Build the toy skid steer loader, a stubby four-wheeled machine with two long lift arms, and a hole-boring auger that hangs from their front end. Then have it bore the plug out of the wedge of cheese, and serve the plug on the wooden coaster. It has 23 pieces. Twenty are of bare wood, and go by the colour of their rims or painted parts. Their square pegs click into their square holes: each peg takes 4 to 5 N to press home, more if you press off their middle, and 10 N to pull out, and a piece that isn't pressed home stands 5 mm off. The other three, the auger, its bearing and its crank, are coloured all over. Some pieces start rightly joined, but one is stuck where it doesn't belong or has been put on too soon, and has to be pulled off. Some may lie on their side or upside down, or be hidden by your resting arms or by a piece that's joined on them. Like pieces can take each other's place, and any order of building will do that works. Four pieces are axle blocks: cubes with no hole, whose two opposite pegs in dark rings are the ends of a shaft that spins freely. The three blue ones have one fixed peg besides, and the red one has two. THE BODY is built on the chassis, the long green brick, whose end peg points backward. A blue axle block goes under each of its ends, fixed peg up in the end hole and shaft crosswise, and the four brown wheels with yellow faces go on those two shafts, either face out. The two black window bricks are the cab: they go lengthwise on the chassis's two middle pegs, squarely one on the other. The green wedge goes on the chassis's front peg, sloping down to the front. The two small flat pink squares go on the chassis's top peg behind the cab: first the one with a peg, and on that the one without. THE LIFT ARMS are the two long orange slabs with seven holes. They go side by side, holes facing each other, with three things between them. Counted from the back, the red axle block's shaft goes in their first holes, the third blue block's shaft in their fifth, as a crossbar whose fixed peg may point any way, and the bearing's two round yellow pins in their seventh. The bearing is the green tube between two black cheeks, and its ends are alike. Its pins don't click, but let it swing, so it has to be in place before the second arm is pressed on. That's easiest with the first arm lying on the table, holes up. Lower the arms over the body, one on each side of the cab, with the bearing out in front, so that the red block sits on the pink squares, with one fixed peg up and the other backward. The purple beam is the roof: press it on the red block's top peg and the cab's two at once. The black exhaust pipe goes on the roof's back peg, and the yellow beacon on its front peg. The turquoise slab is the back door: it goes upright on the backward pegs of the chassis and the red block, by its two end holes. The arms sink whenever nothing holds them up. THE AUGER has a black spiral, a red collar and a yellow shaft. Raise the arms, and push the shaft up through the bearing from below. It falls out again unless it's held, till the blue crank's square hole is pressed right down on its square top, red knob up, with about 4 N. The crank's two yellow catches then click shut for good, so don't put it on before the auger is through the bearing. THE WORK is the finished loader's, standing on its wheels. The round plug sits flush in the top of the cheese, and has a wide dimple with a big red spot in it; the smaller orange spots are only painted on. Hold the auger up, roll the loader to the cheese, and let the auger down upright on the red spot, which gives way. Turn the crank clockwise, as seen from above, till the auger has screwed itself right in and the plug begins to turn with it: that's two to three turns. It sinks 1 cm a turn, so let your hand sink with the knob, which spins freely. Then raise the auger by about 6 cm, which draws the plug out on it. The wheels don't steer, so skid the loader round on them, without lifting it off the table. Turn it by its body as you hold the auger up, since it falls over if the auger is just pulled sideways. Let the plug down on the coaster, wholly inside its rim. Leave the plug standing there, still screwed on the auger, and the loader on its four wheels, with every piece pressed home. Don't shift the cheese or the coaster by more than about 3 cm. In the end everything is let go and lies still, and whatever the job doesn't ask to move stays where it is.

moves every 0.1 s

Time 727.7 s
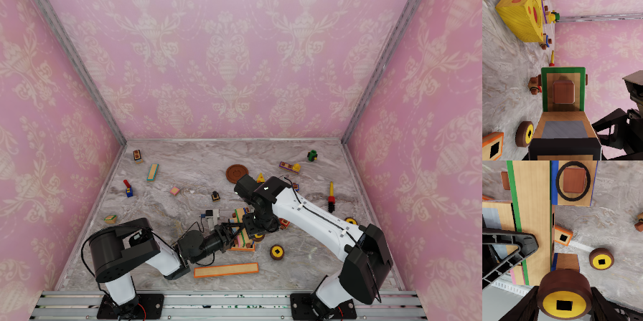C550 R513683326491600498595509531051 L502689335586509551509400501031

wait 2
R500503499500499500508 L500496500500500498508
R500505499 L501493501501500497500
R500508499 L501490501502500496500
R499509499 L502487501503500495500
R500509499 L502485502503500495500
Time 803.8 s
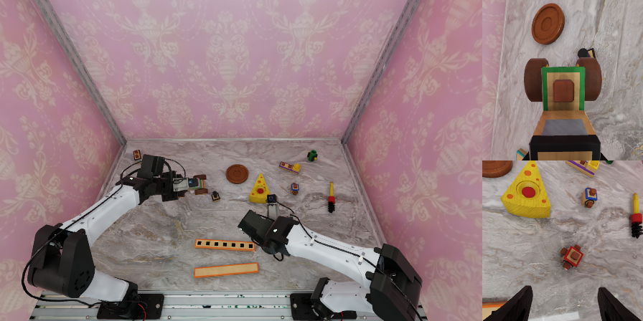C550 R532689338526571565596474490069 L445685376540578548513547413031

R513502522538526506500 L466522485463490502490
R511504521537525505500 L468522483463490501490
R511502519536523505500 L471521481463491501490
R508493518532518505500 L479520475468493500490
R507490517531516505500 L485519469470494499490
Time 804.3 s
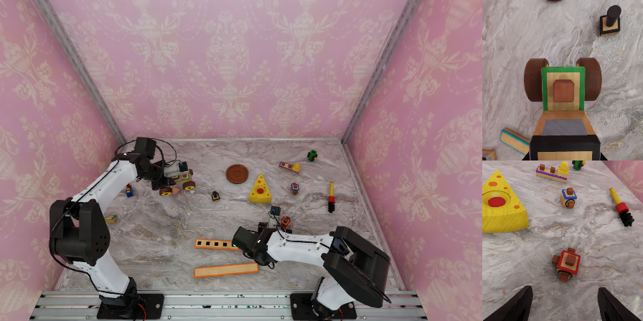C550 R535700340542555572591479463069 L432688384531589534525527407031

R507489515529515504500 L489518466473495499490
R507492513527513502500 L490516469474496499490
R506489512524511501500 L493515470477497499490
R504485513523508501500 L493514470478497499490
R502482513522507501500 L494513468479497499490
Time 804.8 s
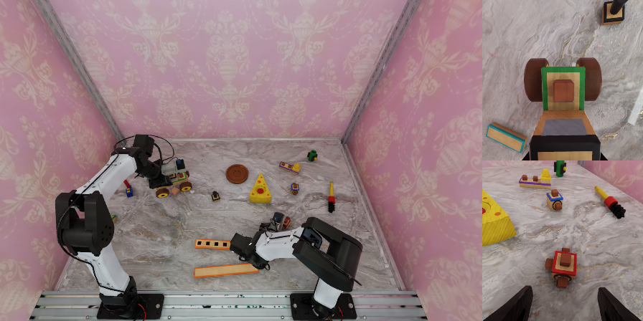C550 R538706341551545573585487448069 L429690384529592526529518406031

R500482513521506500500 L495512469479497499490
R499481513520505500500 L496511469480497499490
R500482512519504499500 L497511469481497499490
R501482512518503498500 L498511468481498499490
R500481512516502497500 L499511467482499499490
